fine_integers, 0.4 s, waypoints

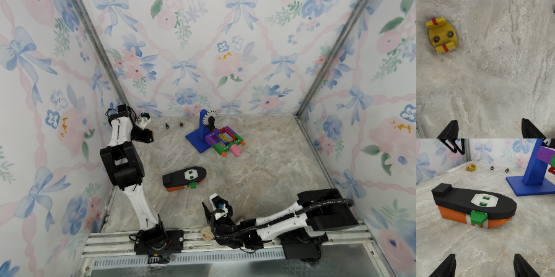R 118 88 128, 85 47 -25, 48 -88 0, 55. L 463 412 131, 33 -16 -93, -30 -95 6, 60. Camera -123 113 859, 62 -3 -78, -5 -100 1
11839,8795,12790,-22017,-5651,-16991,5508,46279,41232,13073,29453,-4400,5423,5968

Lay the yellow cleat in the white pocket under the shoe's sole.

11839,8803,12788,-22017,-5652,-16991,5634,51145,43857,11105,30339,-1531,7501,5880
